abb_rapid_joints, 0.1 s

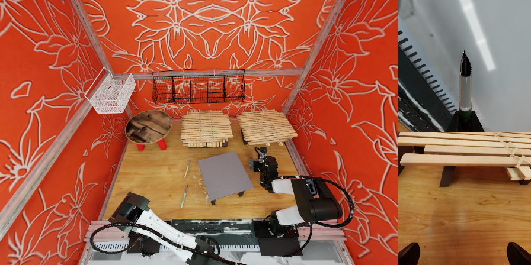R joints 5 82 17 38 9 -3, 356 -296 73, 89 -7 -46, -2 -99 11, 93. L joints -116 94 63 -58 0 0, -122 47 71, -1 -2 -100, -90 43 0, 10. Camera -159 35 909, 66 2 -75, 0 -100 -3
T_ROB_R: MoveAbsJ [5.4,82.2,17.0,37.9,9.2,-2.9], vmax, fine, tool0;
T_ROB_R: g_MoveTo 92.6;
T_ROB_L: MoveAbsJ [-115.7,93.9,63.0,-58.1,0.3,0.0], vmax, fine, tool0;
T_ROB_L: g_MoveTo 10.1;

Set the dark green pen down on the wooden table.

T_ROB_L: MoveAbsJ [-113.9,93.1,61.8,-58.5,1.0,1.9], vmax, fine, tool0;
T_ROB_L: g_MoveTo 0.0;
